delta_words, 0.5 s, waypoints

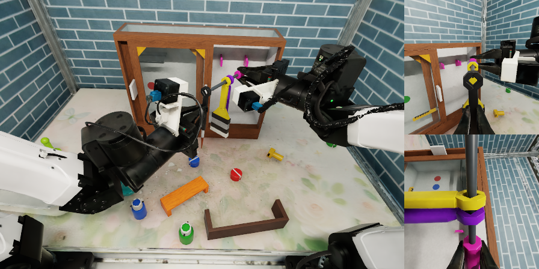R 101 222 455, -77 1 64, 2 -100 3, 18. L 6 252 347, 63 -15 76, 77 0 -64, 10. Camera 522, 2 68 74, 100 -3 0

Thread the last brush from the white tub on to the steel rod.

R left 7 near 4 ccw 1 close 14 L down 3 tipaway 0 close 10
